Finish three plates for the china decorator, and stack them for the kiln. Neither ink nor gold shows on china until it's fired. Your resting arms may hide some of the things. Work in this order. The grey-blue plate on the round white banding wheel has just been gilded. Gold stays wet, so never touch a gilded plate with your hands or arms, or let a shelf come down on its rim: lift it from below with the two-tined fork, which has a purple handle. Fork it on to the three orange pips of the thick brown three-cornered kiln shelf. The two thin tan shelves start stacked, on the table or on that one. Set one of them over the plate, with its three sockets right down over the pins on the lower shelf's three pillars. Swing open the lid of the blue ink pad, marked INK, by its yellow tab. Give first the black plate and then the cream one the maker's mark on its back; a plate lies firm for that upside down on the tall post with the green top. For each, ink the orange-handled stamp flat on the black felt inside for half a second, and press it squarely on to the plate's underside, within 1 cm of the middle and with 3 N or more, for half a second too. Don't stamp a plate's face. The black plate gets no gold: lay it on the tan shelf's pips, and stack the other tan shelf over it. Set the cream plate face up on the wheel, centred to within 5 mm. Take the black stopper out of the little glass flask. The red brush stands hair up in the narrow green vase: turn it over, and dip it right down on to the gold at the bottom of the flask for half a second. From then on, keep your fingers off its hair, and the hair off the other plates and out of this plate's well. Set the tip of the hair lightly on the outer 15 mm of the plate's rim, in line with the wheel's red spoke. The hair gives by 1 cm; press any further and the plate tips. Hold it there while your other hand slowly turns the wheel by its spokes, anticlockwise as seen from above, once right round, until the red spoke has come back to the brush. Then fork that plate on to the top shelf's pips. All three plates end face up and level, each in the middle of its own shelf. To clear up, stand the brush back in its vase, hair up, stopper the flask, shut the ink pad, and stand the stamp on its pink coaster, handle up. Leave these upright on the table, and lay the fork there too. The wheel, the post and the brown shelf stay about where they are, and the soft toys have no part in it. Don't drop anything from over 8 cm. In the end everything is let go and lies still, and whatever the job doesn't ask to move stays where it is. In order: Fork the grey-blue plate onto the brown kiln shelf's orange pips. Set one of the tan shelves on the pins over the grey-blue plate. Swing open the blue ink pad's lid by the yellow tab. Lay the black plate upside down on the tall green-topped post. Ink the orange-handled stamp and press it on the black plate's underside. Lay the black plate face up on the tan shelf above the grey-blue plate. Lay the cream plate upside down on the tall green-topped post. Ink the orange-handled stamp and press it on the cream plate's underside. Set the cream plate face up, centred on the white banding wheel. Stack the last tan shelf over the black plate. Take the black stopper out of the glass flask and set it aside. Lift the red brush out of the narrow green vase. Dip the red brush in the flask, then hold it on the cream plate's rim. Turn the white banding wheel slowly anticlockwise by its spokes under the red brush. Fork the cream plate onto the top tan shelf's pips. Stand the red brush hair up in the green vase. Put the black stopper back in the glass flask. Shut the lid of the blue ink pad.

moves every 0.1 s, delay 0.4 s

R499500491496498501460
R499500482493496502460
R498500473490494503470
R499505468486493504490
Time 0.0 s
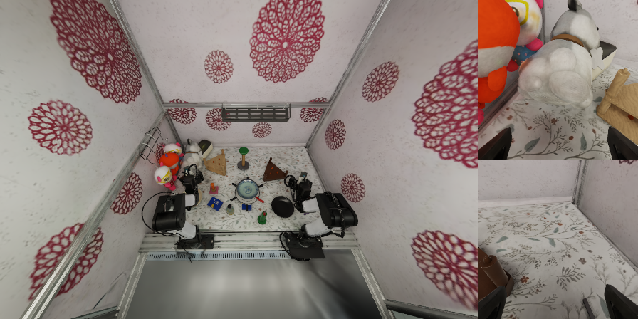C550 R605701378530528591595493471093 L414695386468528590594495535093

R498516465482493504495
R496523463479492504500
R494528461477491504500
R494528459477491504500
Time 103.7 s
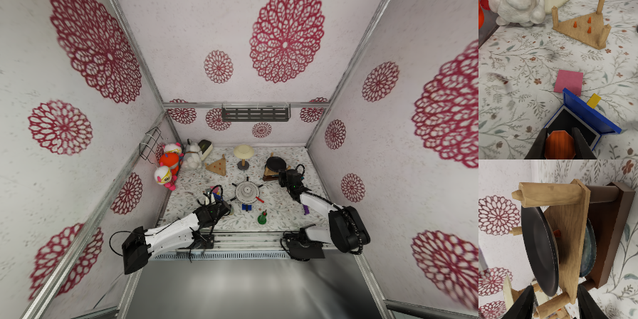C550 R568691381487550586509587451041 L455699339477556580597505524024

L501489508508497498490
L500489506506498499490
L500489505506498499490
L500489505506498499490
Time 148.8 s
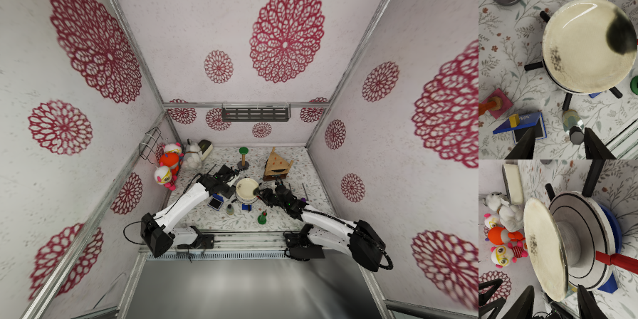C550 R527693343432552552543585471041 L486680342527590533578499437047

hold
hold
R502497498501499498500 L497501490499504501500
R503495497502498497500 L494503481498507503500
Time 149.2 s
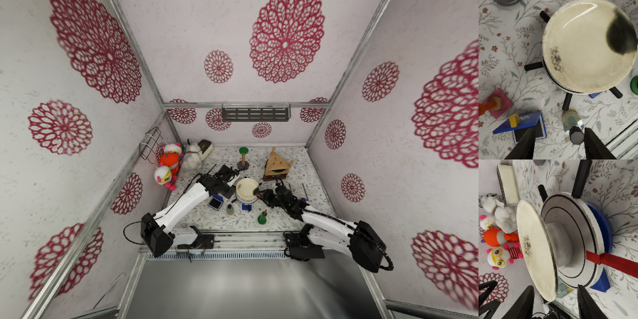C550 R529694342433554551544584469041 L486680342527590533578499437047

R504493496502497495500 L489512466495512506500
R504491497503497494500 L484522452492517509500
R504490497503496493500 L483530447489518512500
R505486497503495492500 L484531449488517512500
R509481491505492487500 L491533468490511509500
R513478485506488483500 L495535484493506506500
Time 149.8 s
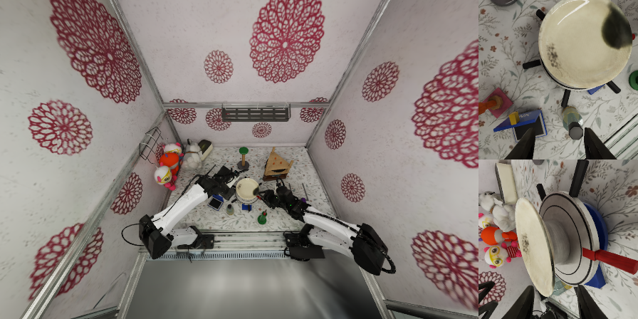C550 R530694341434556550547583470041 L486680338528591531574500433047

R517471476511482478500 L496527492495503504500
R520469469515478473500 L498518495497502502500
R516469465521472471500 L498509495
R511471464525468470500 L497508494498502501500
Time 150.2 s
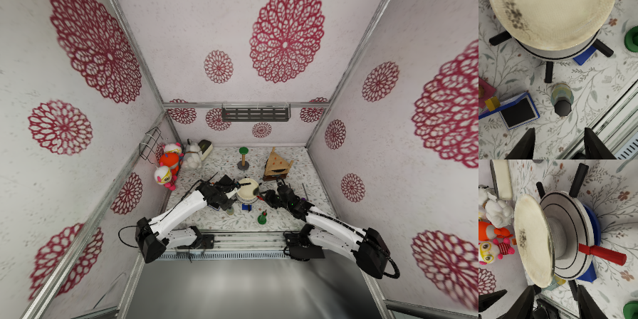C550 R532691339436560549555580475041 L483688327523595520564501423047

R508472466529466472500 L496508493497502501500
R508470469531465474500 L496508493497502502500
R513473468535464477500 L496508492497502502500
R517476467537464480500 L496507493498502501500
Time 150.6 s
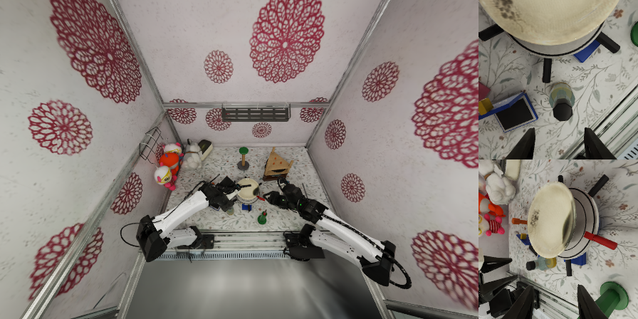C550 R536678330437563546572569503041 L483691327522596519564501423047

R521496468537466483500 L497504495
R522512472537469485500 L498501497
R514534482532474485500 L500498499
R505546488528478485500
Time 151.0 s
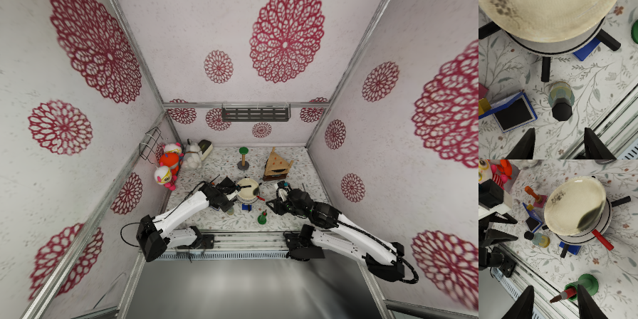C550 R538669319434563542575545549041 L483693326521596517563500423047

R494541501518487488500
R486530509511494493500
R486509511506498499500
R488497509505500502500
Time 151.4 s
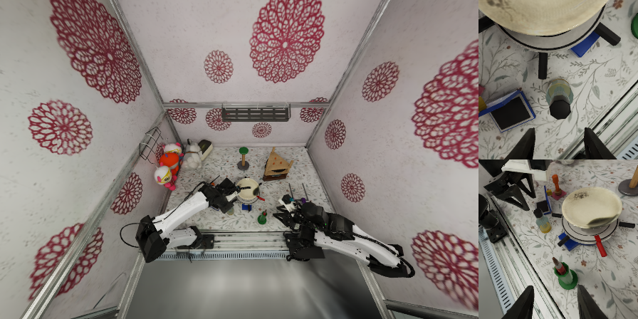C550 R544674309428556540556515582041 L482693325521596516562500422047

R492490506504500504500
R493490504503500503500
R495493503502500502500
R495494502
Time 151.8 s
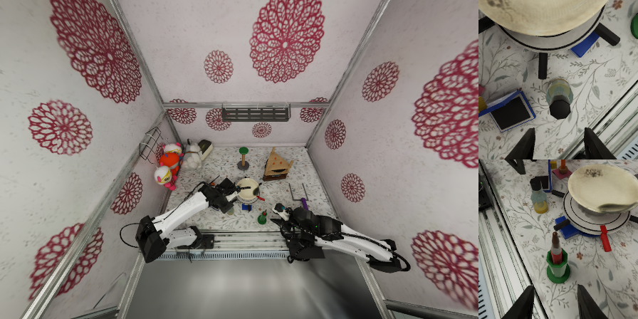C550 R543686309431561539549501587041 L482693325521596516562500422047

R496494502
R497495502
R499496502
R499496501
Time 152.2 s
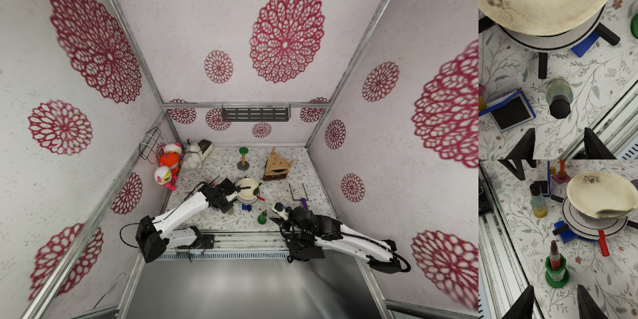C550 R542685310430559539549500587041 L482693325521596516562500422047

R500497500
R500497500
R500497500
R500497500
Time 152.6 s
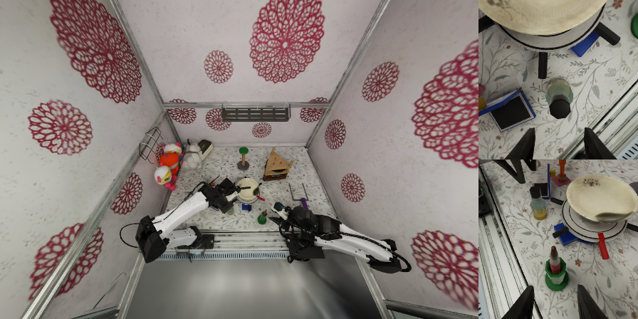C550 R541685310430559540549500587041 L482693325521596516562500422047

hold
hold
hold
hold
hold
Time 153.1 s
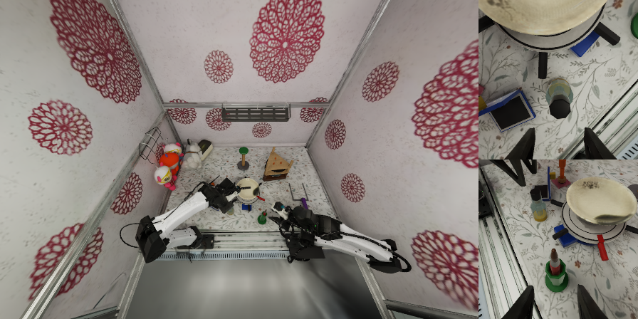C550 R541684311429558540549499587041 L482693325521596516562500422047

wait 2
L503506503
L506513506501500499500
L508521507
L509527507
L509527506
L509524506500500499500
L506516505
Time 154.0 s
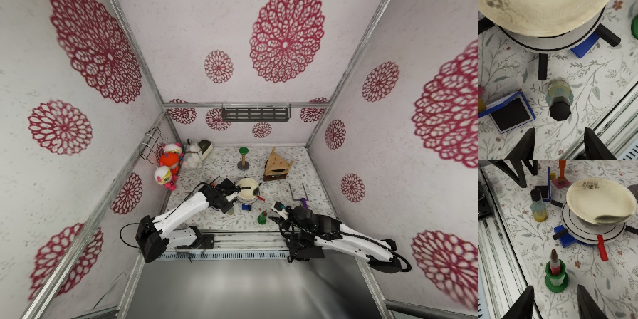C550 R541683311429558540549499587041 L482695325522596517562500422047

L504510504500499500500
L503505503500499500489
L502504502500499500489
L502504502500499500493
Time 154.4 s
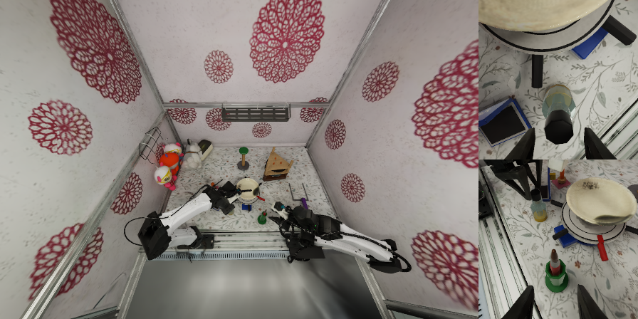C550 R541683311429558540549499587041 L484702326521597516562500421047

L502504502
L502504502
L501504501
L500504500
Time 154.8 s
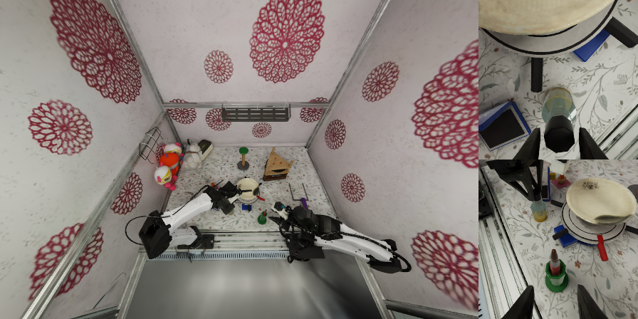C550 R541684311429558540549499587041 L484703326521596516562500421037

L500502500
R493502503501500502500 L499501500500500500476
R486503507501500503500 L500500501500500500476
R480508510501500503500 L499500500500500500487
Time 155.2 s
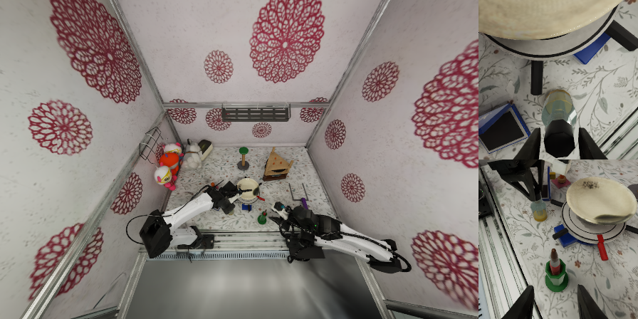C550 R541684311429558540549499587041 L485704327521596516562499422037

R478514512 L499500500500500500487
R480517512 L498496499499500501487
R482514511501500502500 L497491498
R488508507501500503500 L497484497
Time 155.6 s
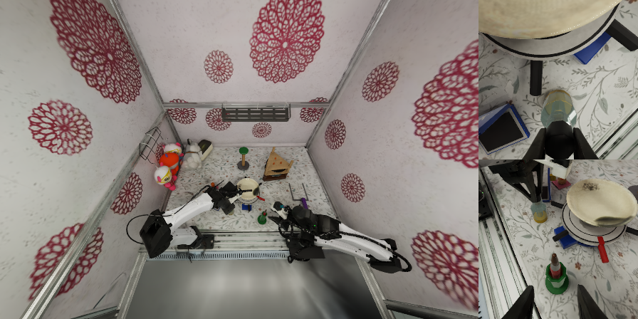C550 R539684311429558540549499587041 L485704327521596516562499422026

R493504503 L496478497498500502490
R497502501501500503482 L499464499500501501490
R498502501501500502482 L502455500501502499490
R499503500501500502490 L492461496502496498490
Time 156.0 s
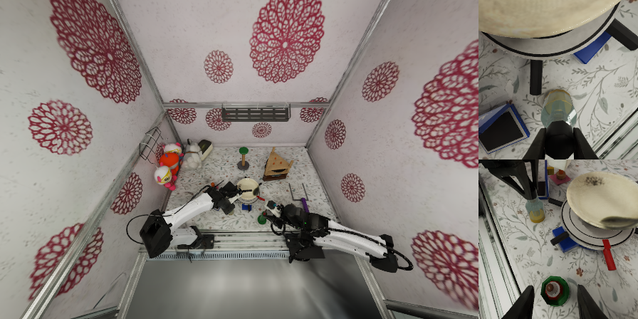C550 R534690315431560540550499587041 L485704326521597516562499422026

R499503500 L479473490501490498490
R499503500500500501476 L465496481500485499490
R500503501500500501476 L459514478500481499490
R500501501500500501489 L450532473499477500490
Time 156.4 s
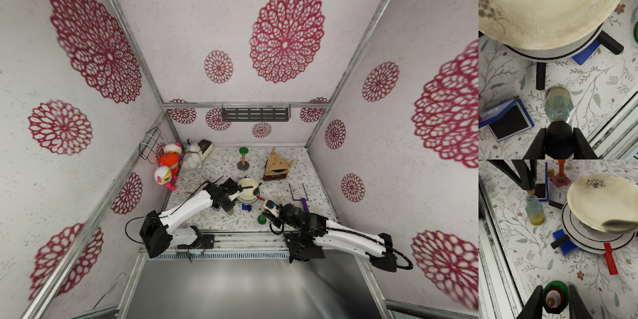C550 R533689315430559541550499587024 L485695327522596516562499422026

R499501500500500501489 L447537473499474500490
R501497499501500502489 L453536478500476500490
R502492499502500503490 L461535483501478501490
R503484498 L477535491500486502490
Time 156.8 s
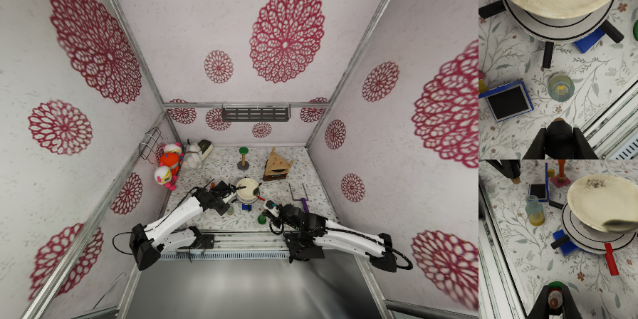C550 R533690315430558541550499587011 L477694321522595520571498430026

R503479499500500500490 L489537497499493503490
R503469499 L497527504500497501490
R501458499499500498490 L501519506
R502456499498500497490 L502508507502499499490
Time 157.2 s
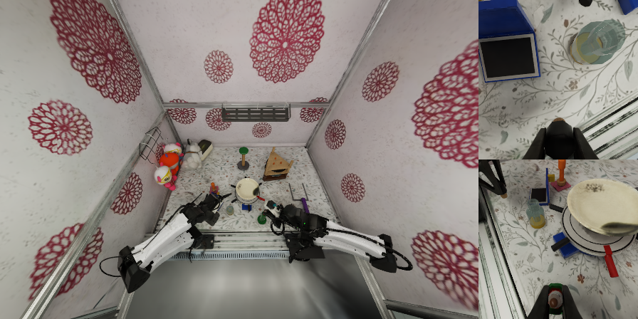C550 R533689315428556542550500587011 L462707313517596524585498447026

R503458499498500495490 L502502505
R504461499498500495490 L501499504
R504462498498499495490 L500498503
R504462498497499495490 L500501503
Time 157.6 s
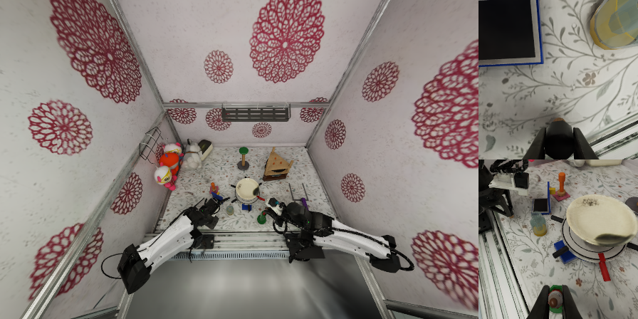C550 R533678315427554542550500587011 L459717311513597521587499451026

R504462498497499495490 L500503503
R505461496499498494490 L500505502
R507461493500496492490 L499506501
R495459503493504508490 L499504501
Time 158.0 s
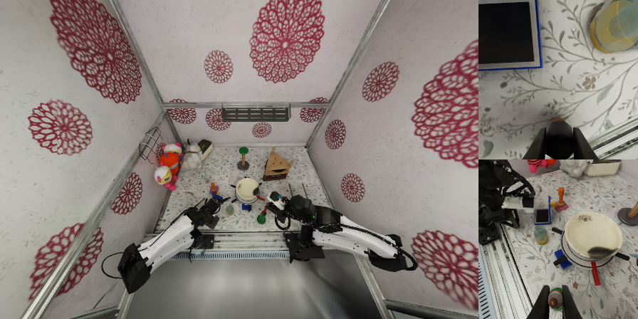C550 R532664315428555542550500587012 L460718312514597522587499451026

R483457514486512523490 L499502501
R477473523480518534490
R472479527478519541490
R471485531477521544490 L499501502501500500525
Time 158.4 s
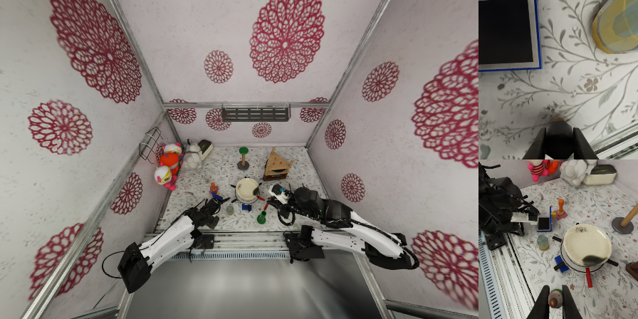C550 R532648315428555541549499587012 L460720312514597522587499451026

R472483535476522547490 L499501502501499500525
R470474536477523549490 L499500501501500500517
R469471537476525550490
R470471538476526550490 L497493498500500501500
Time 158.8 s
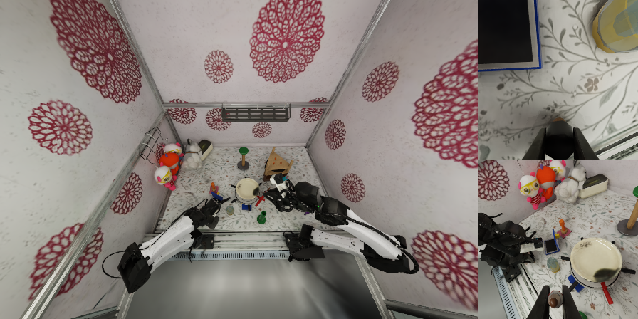C550 R526644322422543546560528575012 L460720312514597522587499451029

R472472537476526550490 L494488494499500502500
R475477538477525550490 L493480492498500503500
R479477538478525550490 L495471493
R481482536480523546490 L497470495500500501500
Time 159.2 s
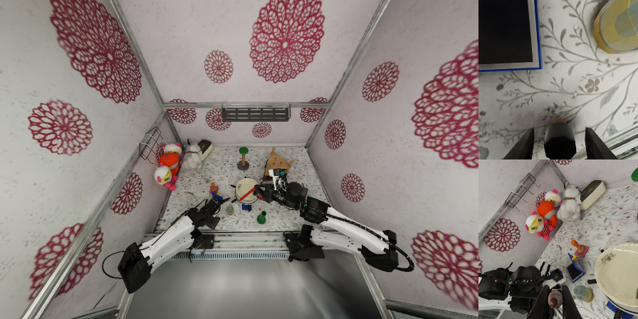C550 R516644332421524556555567549012 L460720312514596522587498451049

R482485532481521542490 L498473496501500500500
R486485524486516532490 L498483495
R488482517491512524490 L499489497
R494478509496508517490 L499493498
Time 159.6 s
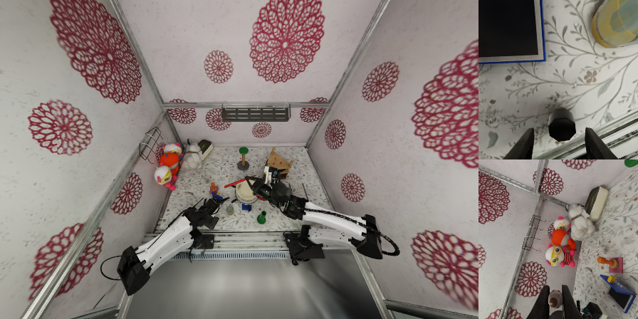C550 R506644343429509570531593519012 L459715311513597522587499451049

R497481504499505511490 L500493500
R499487502500503506490 L500493500
R498490501500502504490 L501493501
R497491501 L501494501
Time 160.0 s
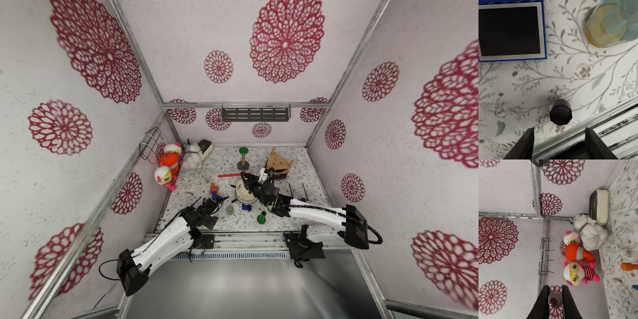C550 R501645351439504579508600501012 L458711310513597522587499451049

R497492501 L500497500
R497493500
R498497500
hold
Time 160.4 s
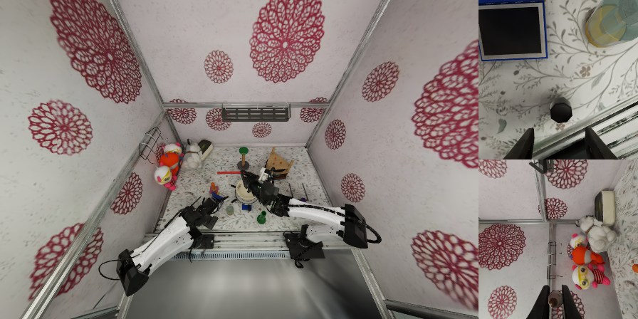C550 R501643351441501581502600500012 L458710310513597522587499451049

hold
hold
hold
hold
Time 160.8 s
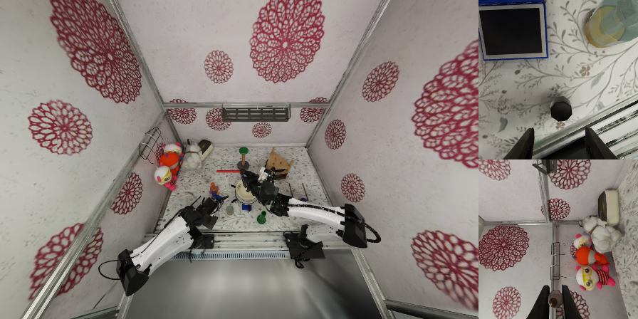C550 R500641351442500581500600500012 L458710310513597522587500451049

L504494502501496495500
L507488503501493491500
L512476507502487484500
L515467509502482478500
L519457513502476471492
L522450515501473467492
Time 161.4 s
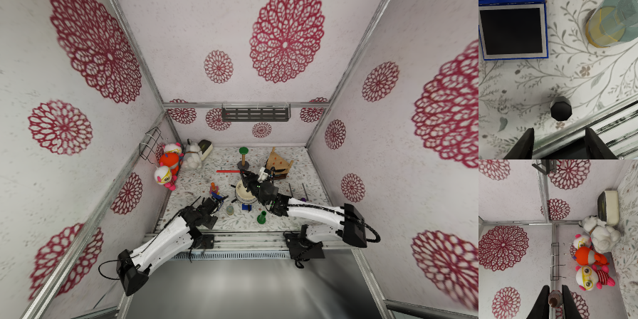C550 R500641351442500581500600500012 L458709310513596523588499452049

L523445518501471463500
L525442520501470460500
L525439523501469457500
L525436526502470455500
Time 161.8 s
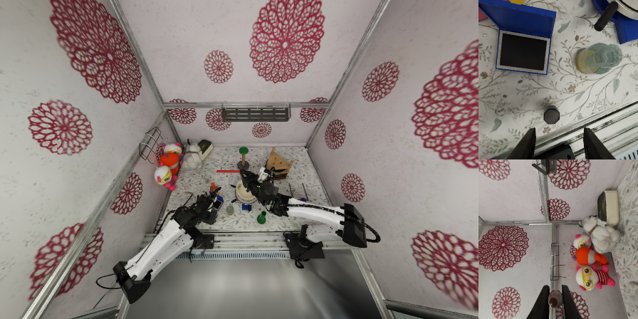C550 R500641351442500581500600500012 L462698314528590532594482470044

L524433530502469454500
L522430532502469453500
L518428533503469454500
L514427534505468455500
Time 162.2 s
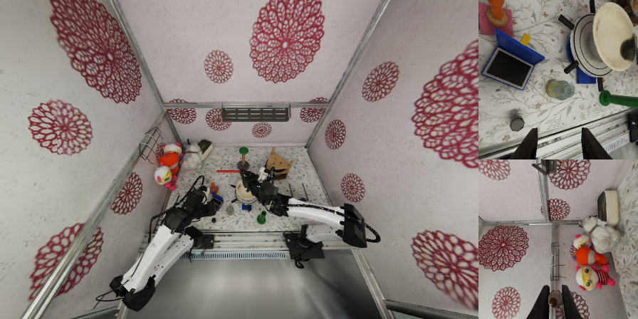C550 R500641351442500581500600500012 L468681320545576546586449499042

L511428531506469457500
L507428530507469459500
L506436529506473462500
L507444529506476466500
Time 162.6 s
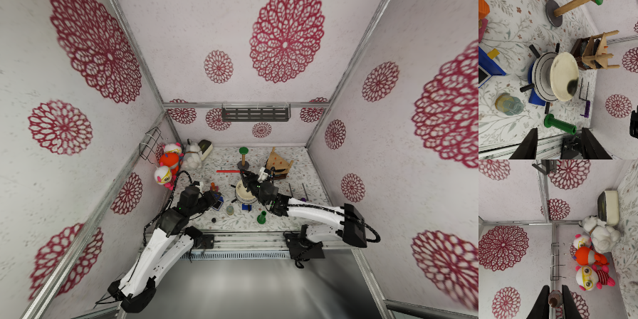C550 R500641351442500581500600500012 L473663328555555563555419522042

L508465530504483476500
L510480529504489485500
L506486522504494491500
L503488513504496494500
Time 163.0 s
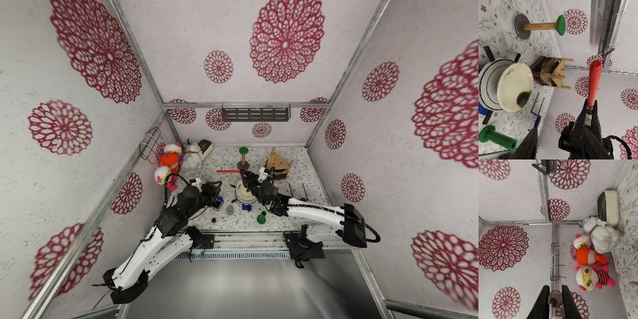C550 R500641351442500581500600500012 L478646335554533578518406528042

L501489507504498495500
L500490504504499496500
L500491504504499497500
L501492503503499497500
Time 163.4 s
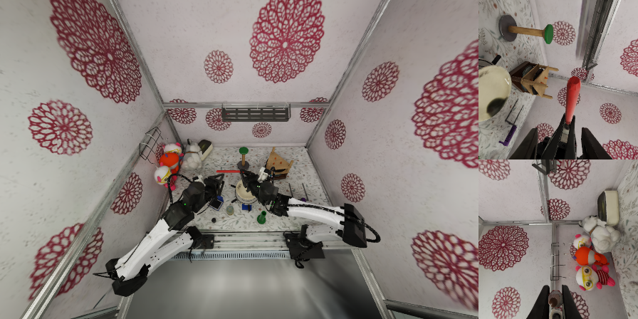C550 R500641351442500581500600500012 L481642342549527583503404529042

L500494503503499498500
L500497502
hold
L500502501
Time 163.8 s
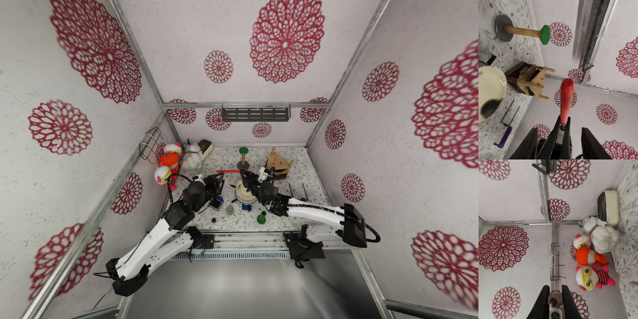C550 R500641351442500581500600500012 L481640342549524584501404528042

L500504500
L500505500
L500504500
L500503500
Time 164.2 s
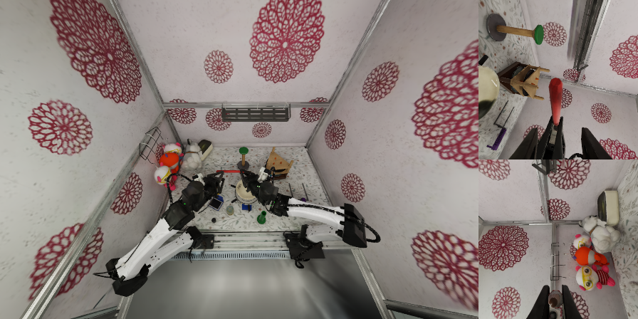C550 R500641351442500581500600500012 L481638343549521585498403525042

hold
hold
hold
hold
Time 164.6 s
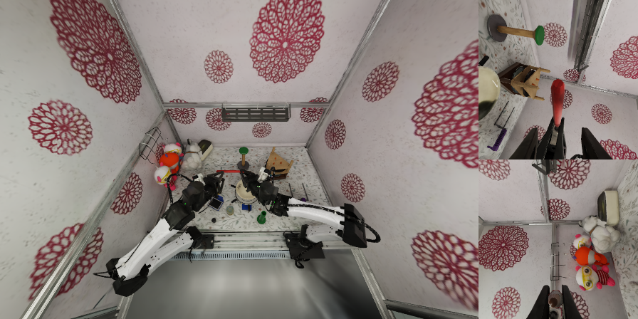C550 R500641351442500581500600500012 L481639343548521585498403525042

hold
L504500506501501500500
L508499511502502499500
L511499517
L515499519502503499500
L515499518502503499500
L514499516502503499500
L510498510502502499500
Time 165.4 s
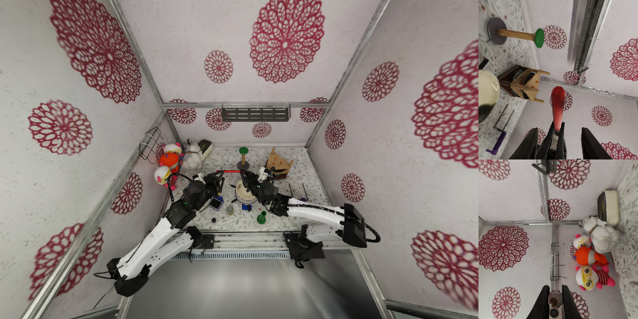C550 R500641351442500581500600500012 L481639346547522586498403525042

L506497504
L504495500502502499481
L503495499502502499481
L503495499502502499490
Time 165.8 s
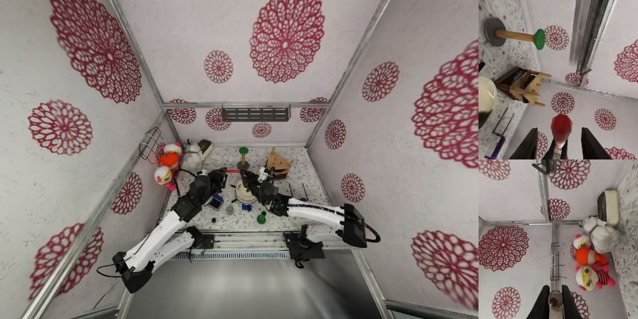C550 R500641351442500581500600500012 L484642352547523585500403526042

L503495499
L502496499
L502498499
hold
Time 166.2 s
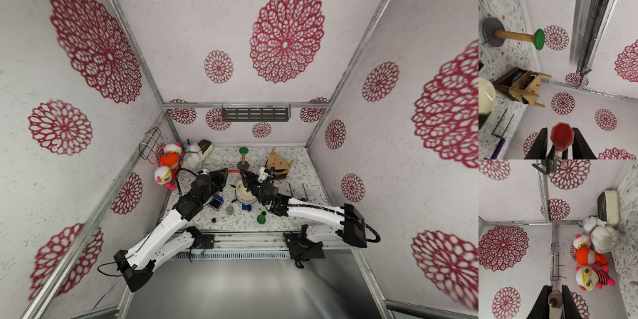C550 R500641351442500581500600500012 L485642353547522585500403525024

hold
L500500500499500500476
L500501500499500500476
L500499500500500500489
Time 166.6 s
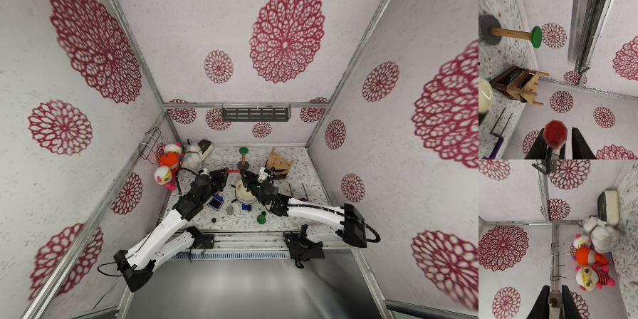C550 R500641351442500581500600500011 L485641352548521585499403524024

L499499500500500499489
L499499500500500499489
hold
hold
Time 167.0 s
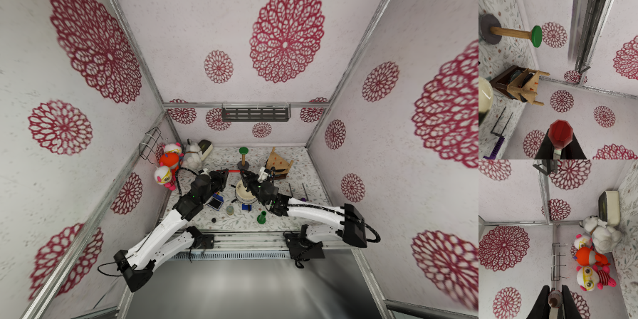C550 R500640351442499581499600500011 L485641352549521585500403524011

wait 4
R500501500500500499533
R501501500500500499533
R501501500500500500525
hold
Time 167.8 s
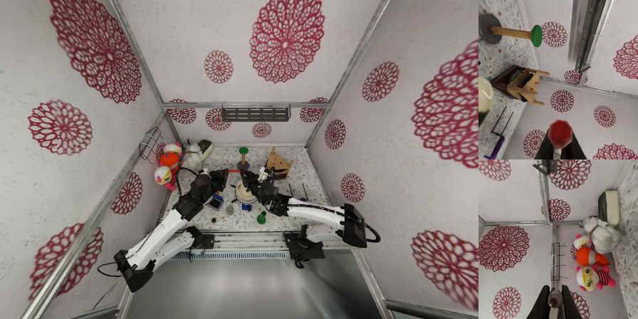C550 R500640351442499581499600500011 L485641352549521585500403524012

hold
hold
hold
hold
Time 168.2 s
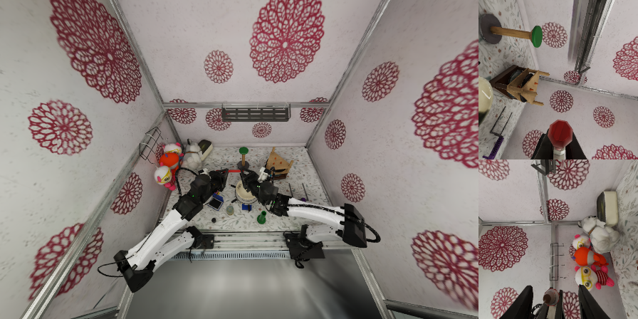C550 R500641352442500581500600500043 L485641353549521585499403525012

R507500493
R513501486500501500500
R522495474501501501500
R528486467502502504500
R532498463498498499500
R532514462495494494500
R529542473487487485460
R525564483480481479460
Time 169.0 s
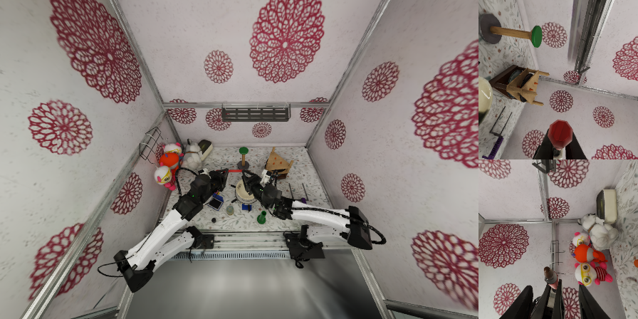C550 R504640346441499581499600501043 L485641353549521585499403525012

R521575488475477476478
R519581485473474475500
R516580478473472477500 L500500495504503506490
R516578475473471479500 L499499491508506512490
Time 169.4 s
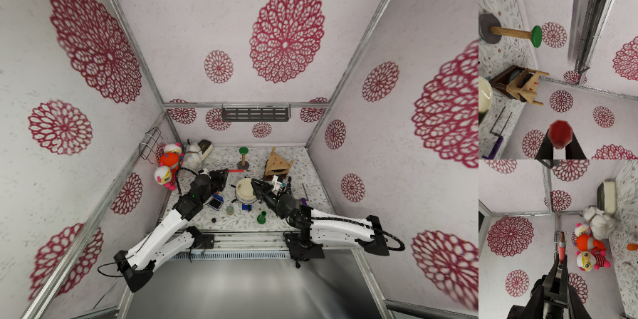C550 R515640335435501576500600498011 L485641353549521585499403525012

R517573473475470482500 L500506485514511522490
R519567472476469486500 L501511480518515530490
R522567476477469488500 L503520477521519538490
R525568481477469489500 L506524476522521543490
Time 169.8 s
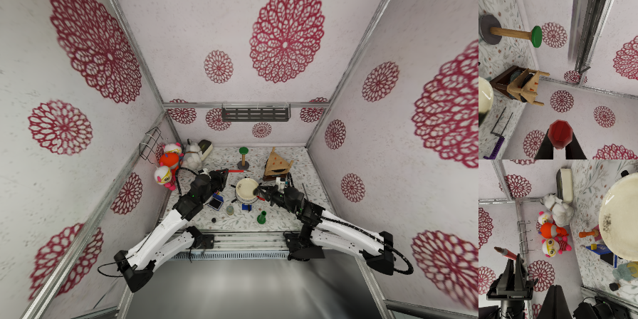C550 R523659335426531560523595479000 L485641352549521585501403523012

R521571488477473489500 L506529476522522545490
R517570491479477491500 L505532476522523546490
R501553490486482495500 L502533475523523546490
R489537490492488499500 L500532475523524545490
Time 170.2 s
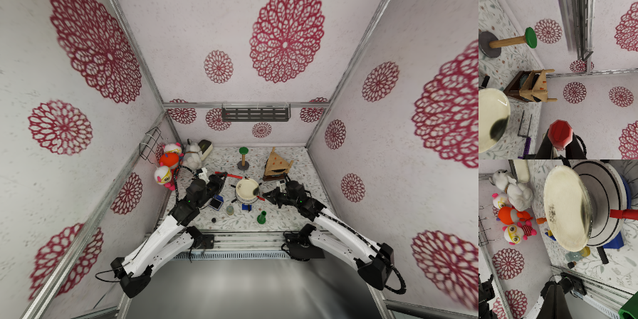C550 R532679333423553535543584466000 L484642347554518582528404503012

R489518491497493501500 L500532474523524546490
R492507494499496502500 L500531475523524546490
R496501497 L501528475523523545490
R497501497 L498525477523522544490
